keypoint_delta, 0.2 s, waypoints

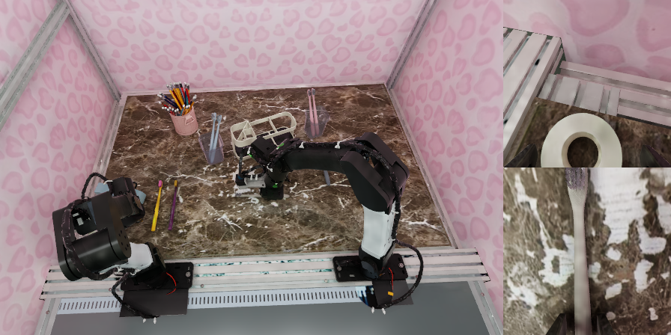R 31 833 418, -19 98 0, 5 1 100, 23. L -486 820 274, -79 57 -21, -27 -1 96, 76. Camera 847, -2 85 53, 100 2 0

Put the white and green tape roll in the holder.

R500500500500500496500500504 L500510496497500499503497491
